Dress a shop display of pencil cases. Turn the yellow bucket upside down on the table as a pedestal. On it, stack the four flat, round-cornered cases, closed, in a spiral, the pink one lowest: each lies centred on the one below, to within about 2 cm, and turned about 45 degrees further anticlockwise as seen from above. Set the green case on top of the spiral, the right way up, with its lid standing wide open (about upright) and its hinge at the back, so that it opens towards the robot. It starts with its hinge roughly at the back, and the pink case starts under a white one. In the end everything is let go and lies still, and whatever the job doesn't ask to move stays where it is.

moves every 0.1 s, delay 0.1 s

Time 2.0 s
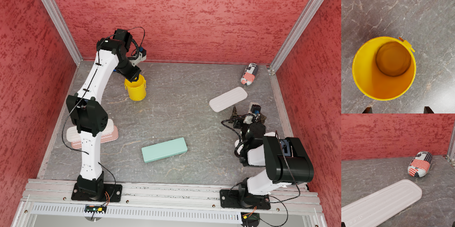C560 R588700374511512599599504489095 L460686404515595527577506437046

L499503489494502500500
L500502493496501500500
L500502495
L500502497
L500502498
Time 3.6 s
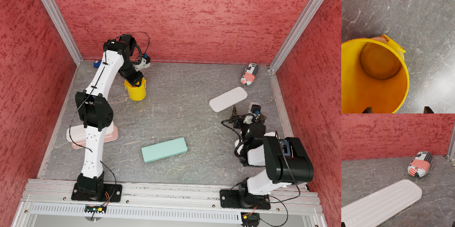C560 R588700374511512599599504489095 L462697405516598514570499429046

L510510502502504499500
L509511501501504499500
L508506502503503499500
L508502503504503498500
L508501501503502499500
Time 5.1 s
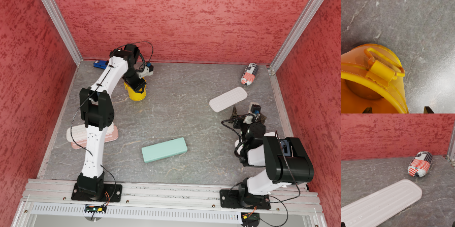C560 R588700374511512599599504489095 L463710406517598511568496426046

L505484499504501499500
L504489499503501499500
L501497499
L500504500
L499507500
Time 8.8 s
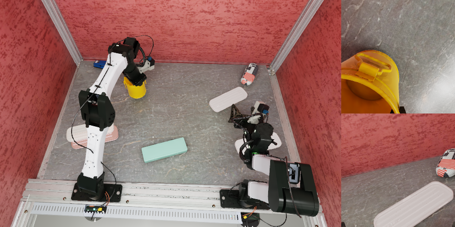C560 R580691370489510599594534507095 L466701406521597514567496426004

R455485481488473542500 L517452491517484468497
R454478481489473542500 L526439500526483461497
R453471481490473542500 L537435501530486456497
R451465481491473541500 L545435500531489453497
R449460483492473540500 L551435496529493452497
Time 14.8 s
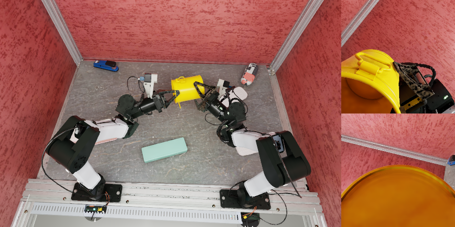C560 R525666376428482567500597525095 L510660366592476531508434426004

R498499506
R499499504
R499499503
hold
hold
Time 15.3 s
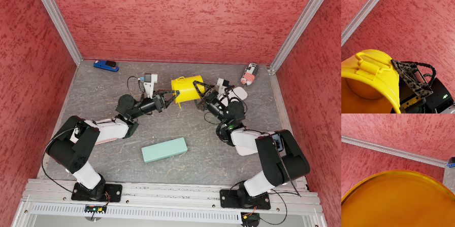C560 R525666378429482568501597526095 L510660366592476531508433426004

hold
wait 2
R500499500500500500488
R501499500500500500488
R501499500500499500490
R500499500500499500490
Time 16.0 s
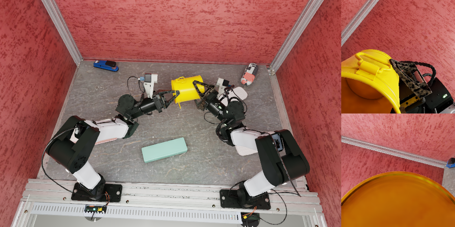C560 R525666378429483568501597526093 L510660366592476531508433426004

R500499499500499500490
L500500500500500500537
L500500500500500500537
L500500500500500500525
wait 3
L497500500
L494500499
L486501497
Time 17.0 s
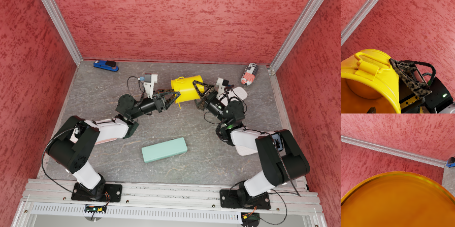C560 R525666378429483568501597526093 L510660366592477530507433426039

L477501495
R498507499502500496490 L469502493
R496514498504499491490 L467502491499500499500
R490532496508497480490 L466504490495498499540
R485550495510495470490 L466506490491497498540
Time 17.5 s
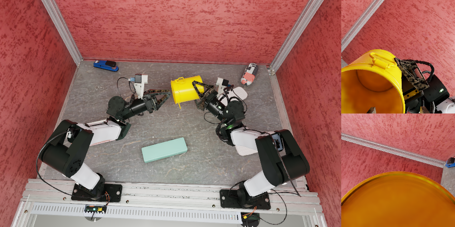C560 R524666377428484567505596529093 L500661365592477533509433427049

R481563494512493461490 L465508491486494498537
R478569492513492456490 L464512495481492498517
R477564491515491454490 L460518497474488497509
R477559492517490453490 L456524500469485497500
R480553493517490452490 L448531501462482496500
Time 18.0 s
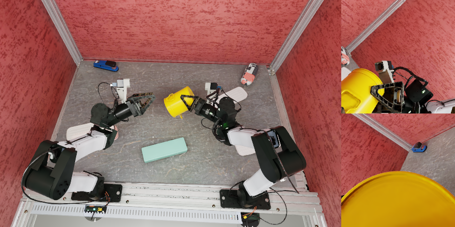C560 R517685375421509560542580543093 L485660361587480545514423438094

R484551494517491452490 L443537502457479496500
R488547495517493451490 L440544502452478495500
R492543495517494451490 L440551501448478494500
R492538495515495456490 L441557500445478494500
R493535495513496460490 L444554497446478493500
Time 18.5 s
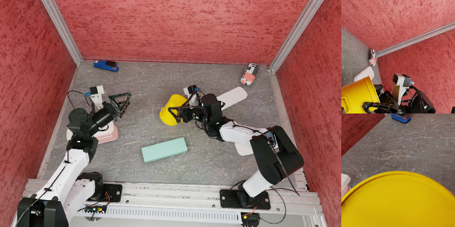C560 R508696373427539555568538563093 L461664361570500572522405478094

R490534494509499469490 L447548492448479492500
R488534493506501476490 L450547488449479491500
R486531493503502482490 L453546484450480491500
R486524495503502486490 L456546482451480491500
R486518498503503490490 L457545480452480491500
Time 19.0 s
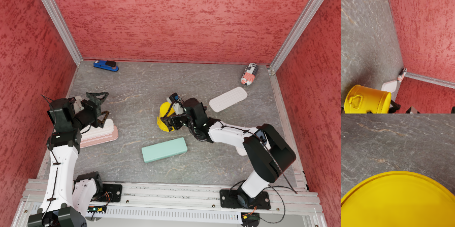C560 R499705369438555556571510569093 L438675362546539580513408538094

R486517498502503491490 L458544478453479492500
R486515497501503493490 L461541477453479493500
R487514497501503494490 L463539475454479493500
R492512499501503496490 L466538474454478494500
R495511500500503497490 L468538472453477493500
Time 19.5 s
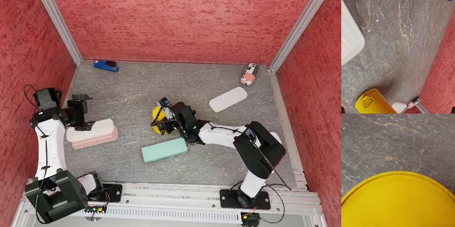C560 R492709367442558557572502570093 L421686360531574560492440579094

R499509502500503497490 L473537472454477494500
R500508502499503498490 L476535472455477494500
R500508501499502498490 L484529473462481495500
R501508501 L490523474469485496500
R500508500 L496514477478490497500
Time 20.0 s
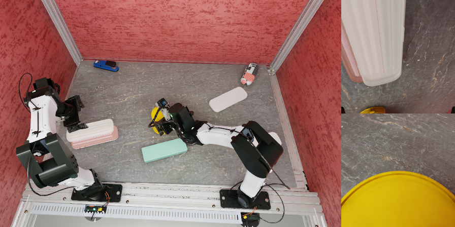C560 R492709367444558559572501569093 L410697358523593528470480593094

R500507500 L500508480485493498500
R501507500 L501505484489495498500
R502507499 L502505486491497498500
R502507499 L502504487491497498500
R502507499 L502504487492498498500
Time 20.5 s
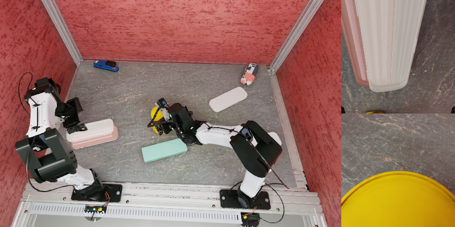C560 R491709367444558559573500568093 L409699356522595521464488593094

R502507498 L502504489493498498500
R503507498 L502503492495499498500
R503507497 L501502495496499498500
R503506497 L501501498
R503506497
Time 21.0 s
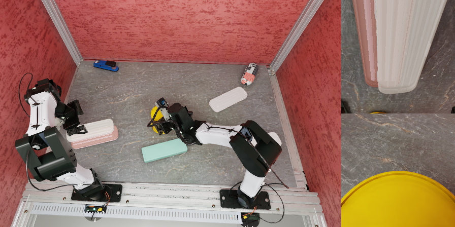C560 R491709368444558560573500568093 L409700353523596514463495593094

R503506498
R503506498
R503506498
R503506498
R502506498
R502506498
R502506498
R502506498
R502505498
R503506498
R503505498
R502505498
R502505498
R502505498
R503505498499501499514
R502505498
R502505498
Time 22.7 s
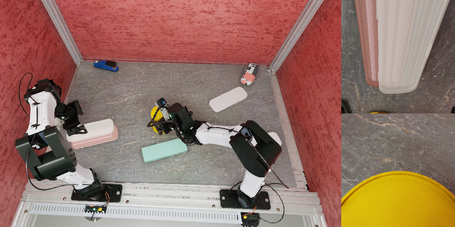C560 R492711367445560559574500568093 L409700353524596514462496592094

R497492503
R493480507505500505500
R495478504505500505500 L499503501499501501500
R497477502505500505500 L499506502498502502500
R502472497505500505500 L497514504494503505500
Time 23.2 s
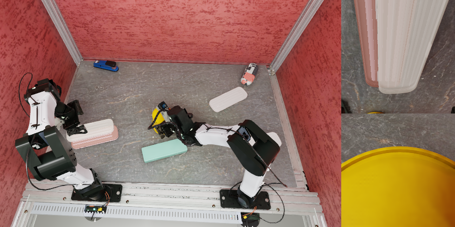C560 R493716365448564556574501567094 L409700353523596514462496592094

R507467492505500505500 L496521505491504507500
R512460487505500505500 L496525507488505509500
R514455485506500505500 L494525507488505510500
R519455482505501505500 L492523506488505511500
R522458480504502505500 L492521504488505511500
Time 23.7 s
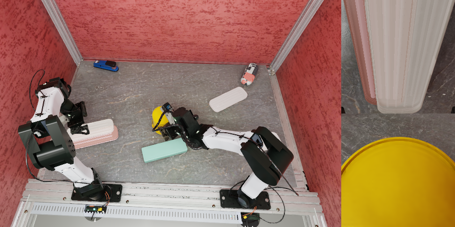C560 R499709360448564557574500567094 L409708355517599501468505595094

R528464484502507504500 L492520502489504510500
R532469488501511504500 L494519500490504509500
R539475493499518504500 L495519497493502507500
R545480496498524504500 L496519497495501506500
R555481498496531504500 L497519495497501504500
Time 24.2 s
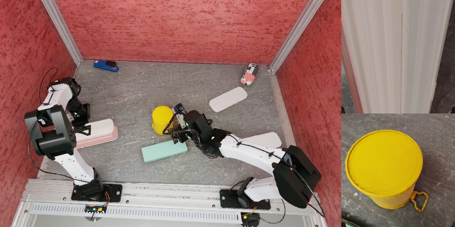C560 R511700352453563562581503559094 L408716357507599490473512595094

R564482499495537505500 L499522492496501502500
R575483499494542505500 L501521491496500501500
R582486497493546505500 L501519492497500501500
R588492497492548504500 L501515493497500501500
R588494496492549504500 L501512493497501501500
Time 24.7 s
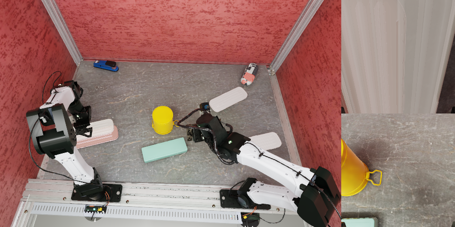C560 R535696349481569570598509517094 L408721357505599490472511595094

R586495496493549504500 L501509493497501501500
R584493496494549504500 L501508492496501501500
R581494496495548504500 L501508491496501501500
R579497496496547504500 L502507491496501501500
R576503496496546503500 L502507491495501500500
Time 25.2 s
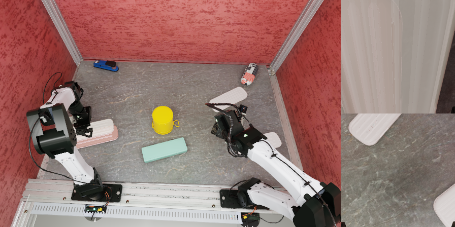C560 R569699346522579557589509454094 L407722357505599491472510596094

R574508497496545503500 L502505492496500500500
R568513499496542502500 L501503494
R563515502498540502500 L501501495
R550516505500534502500 L501500497
R540516508502530501500
